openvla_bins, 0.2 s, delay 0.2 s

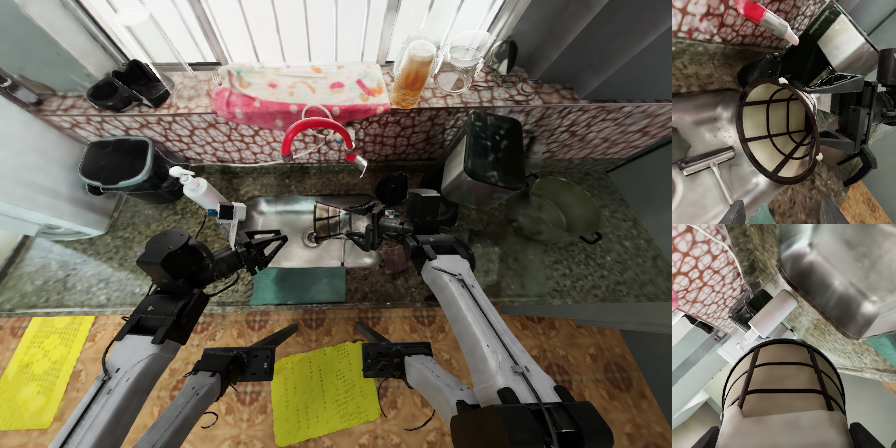R 35 -5 507, -86 -17 48, 4 92 39, 71. L -134 30 441, 78 -40 48, 60 28 -75, 43. Camera 675, 1 -38 -92

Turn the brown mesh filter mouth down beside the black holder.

142 129 134 140 159 104 173 117 123 131 124 110 120 117
